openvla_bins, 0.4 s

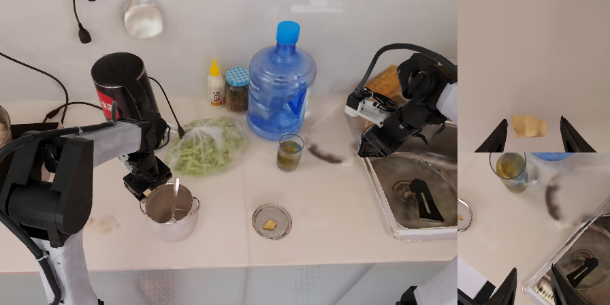R 322 -10 724, -23 41 88, 72 -54 44, 37. L -206 106 836, -6 59 81, 68 -57 46, 59. Camera 725, 0 -64 -77

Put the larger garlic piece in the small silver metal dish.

128 128 128 128 128 128 102 129 128 128 128 129 129 139
